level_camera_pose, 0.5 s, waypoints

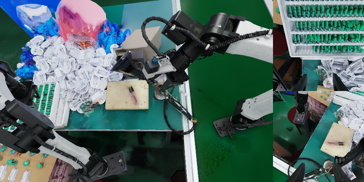R -2 492 279, -65 72 -23, -41 -7 91, 50. L -528 578 282, -7 100 0, -6 -1 100, 44. Camera 755, -14 88 46, 99 15 0
R500623320435572477459493591050 L368645321493600500494499600044

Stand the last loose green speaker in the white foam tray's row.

R500623320435572476459493591051 L368645320494600500494500600044
